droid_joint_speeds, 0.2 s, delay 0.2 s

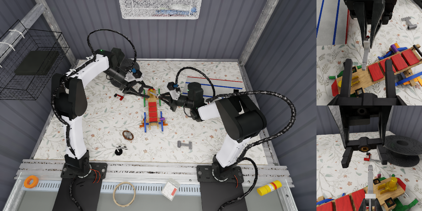R joints 23 97 35 46 -45 -15, 330 -37 132, 36 91 -20, 93 -35 6, 10. L joints -16 117 101 -69 52 91, 354 64 161, -16 -77 -62, -95 29 -11, 64. Camera -189 -47 818, 56 3 -83, 3 -100 -1

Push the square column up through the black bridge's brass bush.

[0.01, -0.02, -0.01, 0.00, 0.02, 0.02, 1.00, -0.06, -0.02, -0.08, 0.13, 0.02, -0.09, 0.75]
